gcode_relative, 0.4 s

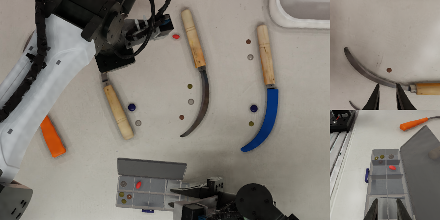R 141 -45 33, 9 88 -47, 100 -9 3, 25. L 441 76 58, 7 -3 -100, -95 -32 -6, 24. Camera 277 0 676, 7 -3 -100, 0 -100 4

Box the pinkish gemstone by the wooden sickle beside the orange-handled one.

T1 G91 G1 X0.0 Y0.0 Z0.0 A0.0 B0.0 C0.0 S24.4
T2 G91 G1 X2.7 Y0.4 Z-12.4 A0.0 B0.2 C-2.1 S24.9
